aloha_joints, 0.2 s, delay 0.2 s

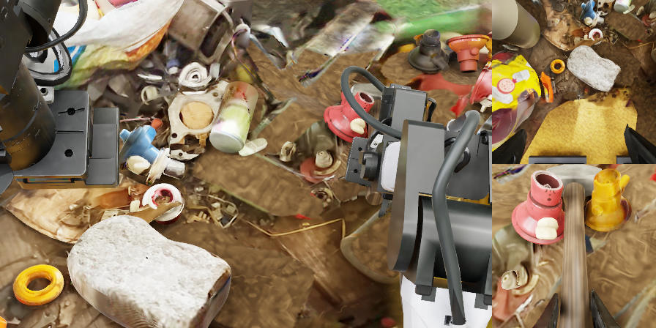R joints -12 134 89 4 1 3, 589 -298 56, 74 -17 -65, -25 -97 -4, 30. L joints -16 78 100 -85 -6 -14, 276 113 348, 48 -1 -88, 0 -100 1, 92. Camera -125 -2 735, 72 -10 -69, -7 -100 6
[-0.275, 1.359, 1.748, -1.475, -0.111, -0.244, 1.00, -0.211, 2.334, 1.549, 0.069, 0.012, 0.053, 0.32]

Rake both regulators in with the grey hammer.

[-0.275, 1.359, 1.748, -1.475, -0.111, -0.244, 1.00, -0.181, 2.224, 1.419, 0.096, 0.123, 0.094, 0.00]
